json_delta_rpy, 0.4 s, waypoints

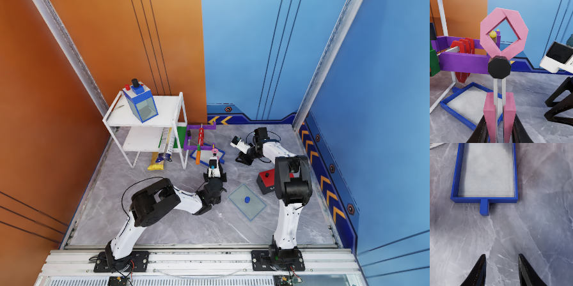R 459 -188 69, 33 55 -77, 86 -51 1, 35. L 388 -68 125, 100 -6 -2, -6 -99 10, 24. Camera -125 -63 879, 64 0 -76, -1 -100 -1

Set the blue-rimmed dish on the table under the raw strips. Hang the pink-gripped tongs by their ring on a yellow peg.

{"right": {"position": {"x": -0.1, "y": 0.2, "z": 0.0}, "grip": 0.37}, "left": {"position": {"x": 2.0, "y": 1.7, "z": 5.3}, "rotation": {"roll": -1.6, "pitch": -1.3, "yaw": 0.5}, "grip": 0.00}}
